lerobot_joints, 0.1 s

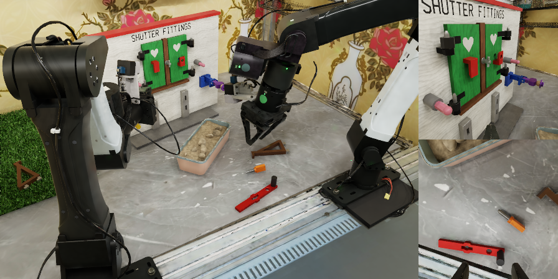R joints 55 76 57 -59 3 39, 150 -96 125, 17 15 -98, 30 -95 -9, 37. L joints -25 101 27 78 21 -2, 365 78 186, 71 -70 7, -70 -71 0, 0. Camera -355 291 545, 73 -39 -56, -47 -88 0
{"right_j1.pos": 54.8, "right_j2.pos": 75.6, "right_j3.pos": 56.9, "right_j4.pos": -58.9, "right_j5.pos": 3.0, "right_j6.pos": 38.7, "right_grip.pos": 40, "left_j1.pos": -25.4, "left_j2.pos": 100.7, "left_j3.pos": 27.0, "left_j4.pos": 77.6, "left_j5.pos": 20.6, "left_j6.pos": -1.6, "left_grip.pos": 0}

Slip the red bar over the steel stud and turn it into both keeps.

{"right_j1.pos": 58.0, "right_j2.pos": 76.3, "right_j3.pos": 53.6, "right_j4.pos": -64.0, "right_j5.pos": 0.8, "right_j6.pos": 46.1, "right_grip.pos": 41, "left_j1.pos": -25.5, "left_j2.pos": 100.2, "left_j3.pos": 26.7, "left_j4.pos": 79.3, "left_j5.pos": 21.0, "left_j6.pos": -2.0, "left_grip.pos": 0}
